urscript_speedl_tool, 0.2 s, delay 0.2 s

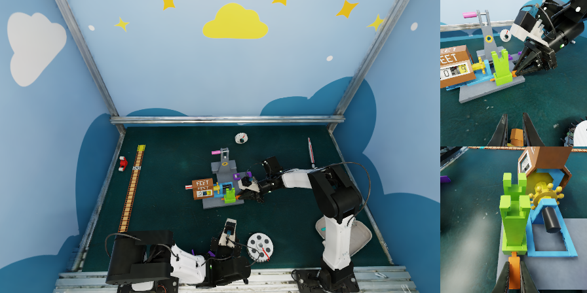R 102 873 431, -84 52 -13, -15 0 99, 12. L 50 817 281, 23 28 93, 97 2 -24, 16. Camera 906, 1 78 63, 100 -2 0

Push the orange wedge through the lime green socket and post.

speedl(in_tool([-0.001, 0.002, -0.002, 0.00, 0.00, 0.00]), a=5) # right
rq_move(255) # right
speedl(in_tool([0.000, 0.000, 0.000, 0.00, 0.00, 0.00]), a=5) # left
rq_move(210) # left
